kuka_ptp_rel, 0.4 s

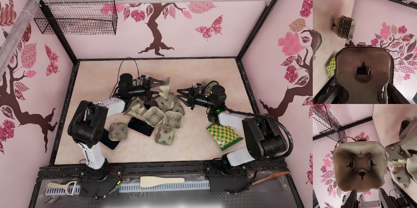R joints 14 88 32 47 -51 100, 335 -89 191, 42 90 -9, -30 4 -95, 30. L joints -22 106 55 41 58 -98, 366 -1 196, 16 -98 -10, 28 -5 96, 65. Camera -126 47 917, 49 -2 -87, -4 -100 0

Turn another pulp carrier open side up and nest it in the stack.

R: PTP_REL {A1 5.76, A2 7.85, A3 6.13, A4 3.56, A5 4.54, A6 1.61}
R: GRIP(28.8)
L: GRIP(61.1)
